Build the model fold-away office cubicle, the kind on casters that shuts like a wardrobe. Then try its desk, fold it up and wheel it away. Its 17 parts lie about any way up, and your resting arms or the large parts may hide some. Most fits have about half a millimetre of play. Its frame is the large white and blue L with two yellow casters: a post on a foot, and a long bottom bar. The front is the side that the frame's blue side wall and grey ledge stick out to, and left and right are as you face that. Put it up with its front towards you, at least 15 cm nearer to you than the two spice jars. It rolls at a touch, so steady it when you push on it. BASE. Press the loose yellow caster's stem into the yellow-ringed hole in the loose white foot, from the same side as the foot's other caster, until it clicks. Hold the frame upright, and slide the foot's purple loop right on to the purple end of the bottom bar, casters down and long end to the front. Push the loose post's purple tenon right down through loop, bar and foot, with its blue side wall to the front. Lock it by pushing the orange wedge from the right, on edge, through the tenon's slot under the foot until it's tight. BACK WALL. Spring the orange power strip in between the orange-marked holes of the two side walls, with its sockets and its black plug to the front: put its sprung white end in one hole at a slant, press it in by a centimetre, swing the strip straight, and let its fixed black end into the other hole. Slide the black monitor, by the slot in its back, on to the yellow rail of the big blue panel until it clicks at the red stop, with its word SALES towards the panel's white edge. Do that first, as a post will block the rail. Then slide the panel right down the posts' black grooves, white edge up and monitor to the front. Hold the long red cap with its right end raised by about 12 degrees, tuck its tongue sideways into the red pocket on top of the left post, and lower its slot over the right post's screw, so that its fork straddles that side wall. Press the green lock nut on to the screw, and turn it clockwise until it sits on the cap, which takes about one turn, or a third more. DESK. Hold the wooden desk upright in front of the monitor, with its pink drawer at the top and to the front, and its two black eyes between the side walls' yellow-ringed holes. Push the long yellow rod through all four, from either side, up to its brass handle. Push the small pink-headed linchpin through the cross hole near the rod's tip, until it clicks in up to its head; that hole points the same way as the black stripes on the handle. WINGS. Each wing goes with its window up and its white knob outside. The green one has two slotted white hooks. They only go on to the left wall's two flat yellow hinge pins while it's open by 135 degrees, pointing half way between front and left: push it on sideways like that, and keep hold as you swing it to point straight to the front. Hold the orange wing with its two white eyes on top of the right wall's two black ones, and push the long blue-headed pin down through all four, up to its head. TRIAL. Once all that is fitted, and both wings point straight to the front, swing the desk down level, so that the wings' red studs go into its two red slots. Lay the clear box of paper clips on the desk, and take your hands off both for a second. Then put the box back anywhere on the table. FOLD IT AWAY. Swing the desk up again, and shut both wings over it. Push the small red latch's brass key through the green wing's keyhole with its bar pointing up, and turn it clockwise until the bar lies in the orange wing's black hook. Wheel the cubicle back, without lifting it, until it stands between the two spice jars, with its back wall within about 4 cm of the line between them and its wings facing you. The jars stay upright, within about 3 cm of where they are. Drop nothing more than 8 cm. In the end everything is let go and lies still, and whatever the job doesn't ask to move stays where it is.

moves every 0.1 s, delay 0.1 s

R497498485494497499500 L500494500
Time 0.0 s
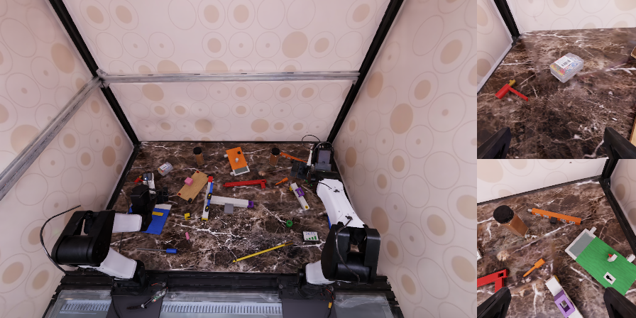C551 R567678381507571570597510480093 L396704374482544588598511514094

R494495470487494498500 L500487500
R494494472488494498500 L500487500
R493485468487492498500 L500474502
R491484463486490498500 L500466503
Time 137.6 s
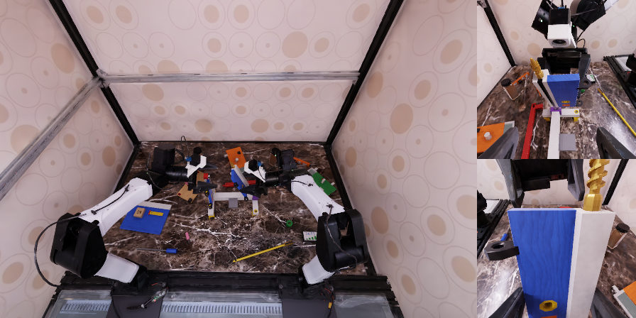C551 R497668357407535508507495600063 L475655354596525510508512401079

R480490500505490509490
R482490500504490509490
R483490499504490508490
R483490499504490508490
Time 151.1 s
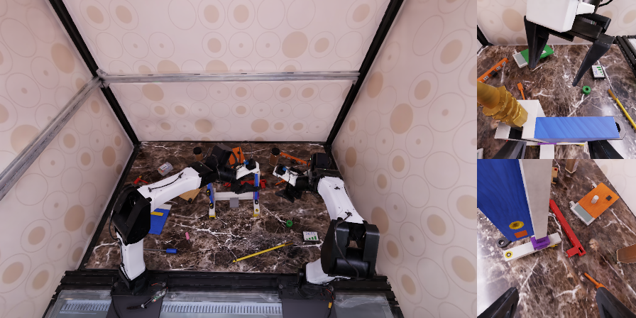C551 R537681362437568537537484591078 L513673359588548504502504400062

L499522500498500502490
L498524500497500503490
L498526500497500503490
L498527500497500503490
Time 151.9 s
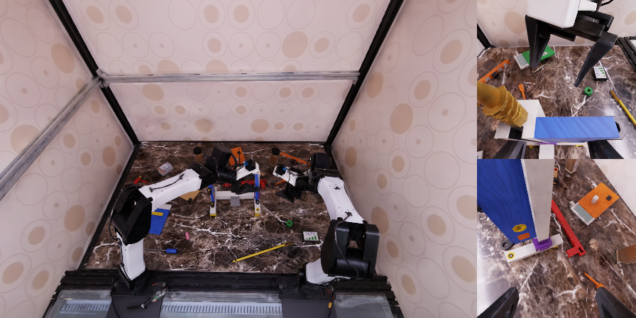C551 R537681362437568537537484591078 L513674359589546505503505400062

hold
hold
hold
L502501502498500502490
L504500503497500504490
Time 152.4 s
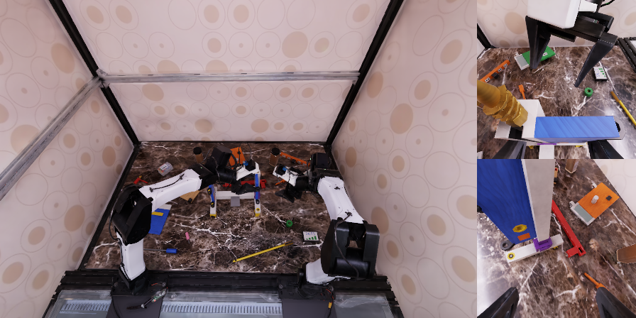C551 R537681362437568537537484591078 L513673359589546505503505400062

L505502504497500504490
L505507504497500504490
L503514503498500503490
L503517503498500503490
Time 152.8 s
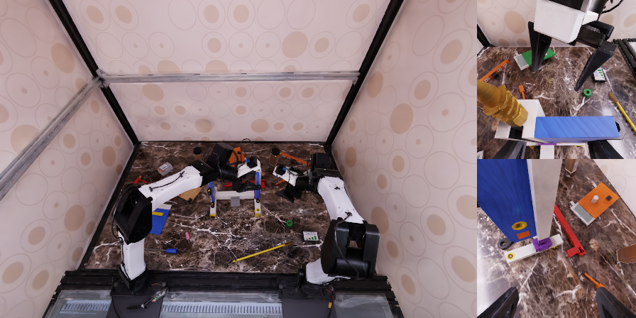C551 R537681362437568537537484591078 L514671360588548504503503400062

L502518502
L502519502
L502520502
L502523502
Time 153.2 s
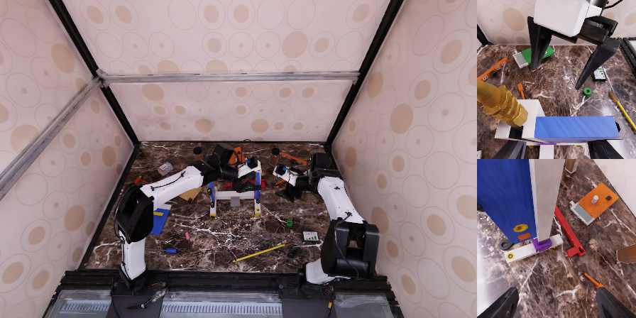C551 R537681362437568537537484591078 L514672360587549503503502400062

L502524502
L501525501
L501525502
L501524501
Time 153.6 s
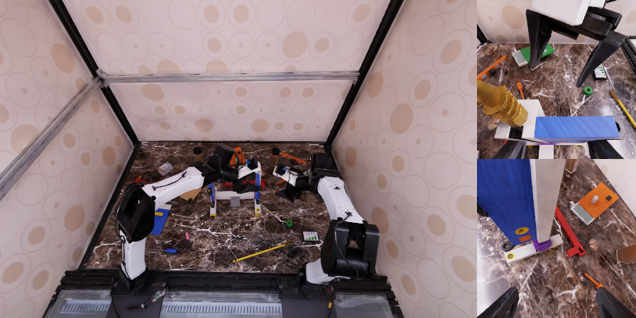C551 R537681362437568537537484591078 L514675360587549503503502400062

L501525501
L501525501
L502525502
L502522502
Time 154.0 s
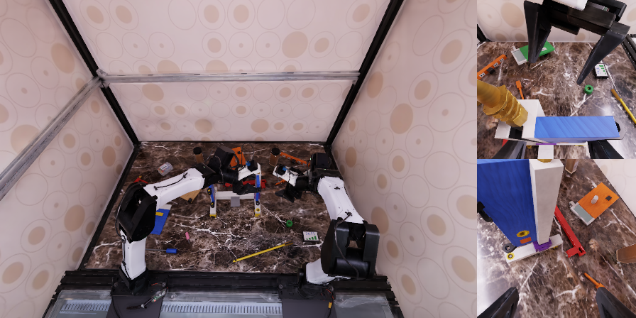C551 R537681362437568537537484591078 L515677360587549503503502400062

L501520502
L501517501
L501516501
L501516501
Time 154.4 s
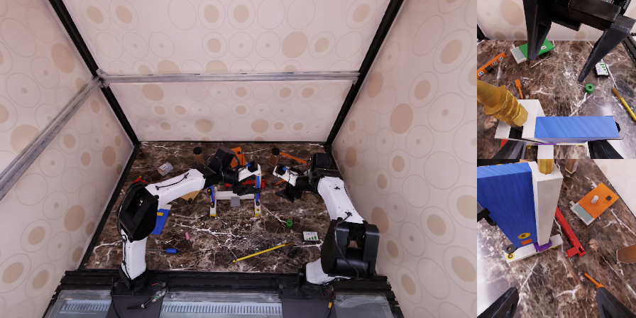C551 R537681362437568537537484591078 L515678360587549503503502400062

L501515501
L501514501
L500509500
L500507500
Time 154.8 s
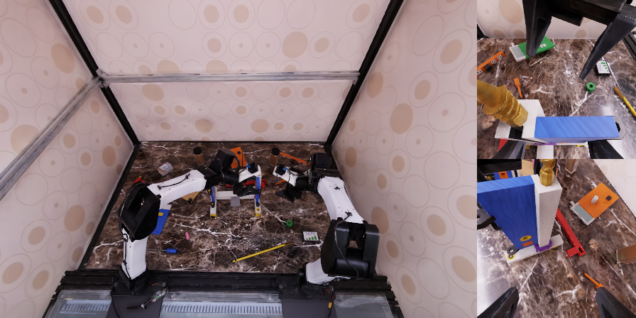C551 R537681362437568537537484591078 L515681361587549503503502400062

L499506500
L499506499
L499506499
L499506499
L499506499
L499506499
L499506499
L499506499
L499506499
L499506499
L499506499
L499505499
L499505499
L499505499
L499503499
L500501500500500501490
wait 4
L500501499500500500514
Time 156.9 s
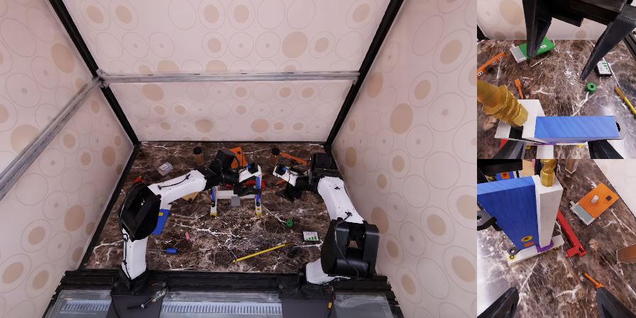C551 R537681362437568537537484591078 L515681361587549503502503400062

L500501499500500500512
L500502499499500501511
L500492500
L500481502501500496500
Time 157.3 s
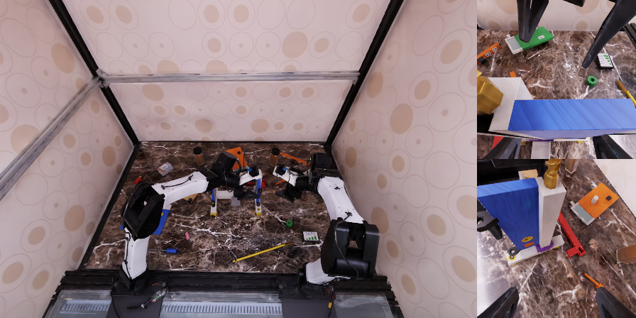C551 R537681362437568537537484591078 L515687360585553502502500400073

L501478503502500495500
L501478503503500495500
L502479503502500495500
L502479502503500495500
L502481502503501496500
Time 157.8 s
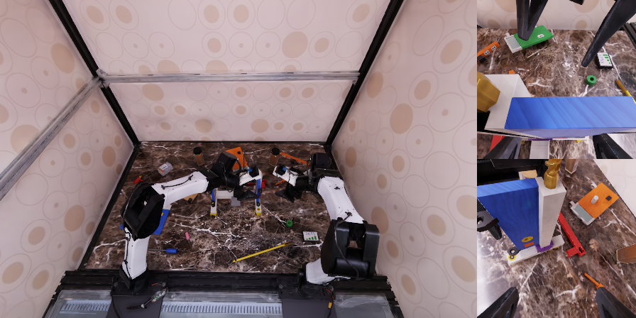C551 R537681362437568537537484591078 L515685360585552503502501400073

L502486501502501497500
L501494501
hold
L499505500
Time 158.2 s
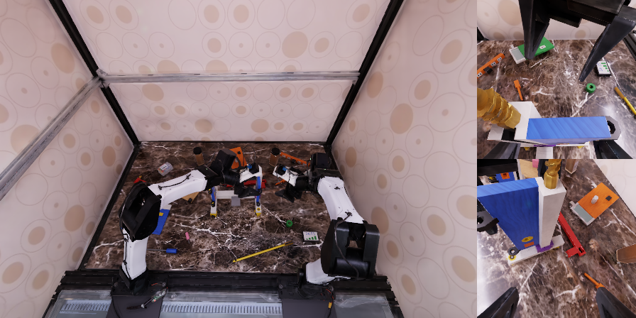C551 R537681362437568537537484591078 L516680360587549503501503400073

L498505500
L498505500
L499505500
L499505500
L499505500
L499505500
L499505500
L499505500
L499505500
L499504500
L499504500
L499504499
L499504499
L500503500
L500501500
hold
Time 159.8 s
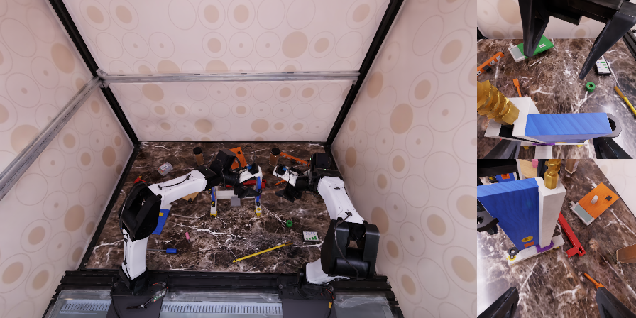C551 R537681362437568537537484591078 L516681360587549503502503400073

R502503505497508501460 L494498500
R504505509494515501460 L488494500
R507508512491522501472 L480489499
R509511512488526501492 L475481497
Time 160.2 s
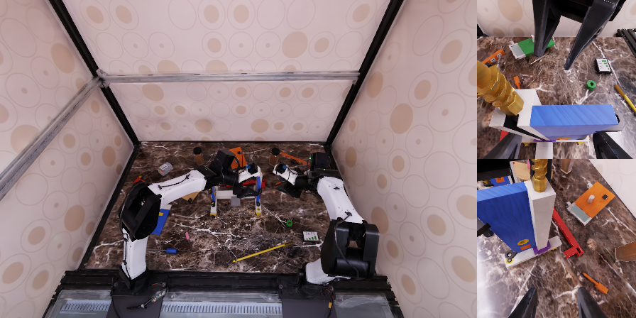C551 R537681365439568540545488589036 L513683361586551503503501400073

R511511512488528501500 L475464493502499498500
R512510513488529500500 L476453490503498498500
R511508510491523500500 L484461490502499498500
R511507509493521500500 L482464490501498499500
